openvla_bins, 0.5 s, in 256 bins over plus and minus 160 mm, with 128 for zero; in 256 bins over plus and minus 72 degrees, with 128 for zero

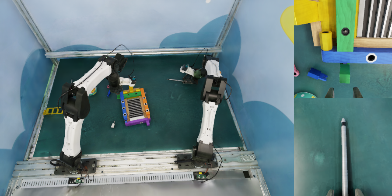R 250 -119 1176, -67 27 69, 20 -83 52, 23. L -169 -38 1012, 2 51 86, 22 84 -50, 21. Camera 946, 0 -54 -84

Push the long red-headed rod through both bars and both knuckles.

128 129 129 128 128 128 67 128 128 128 128 128 128 58
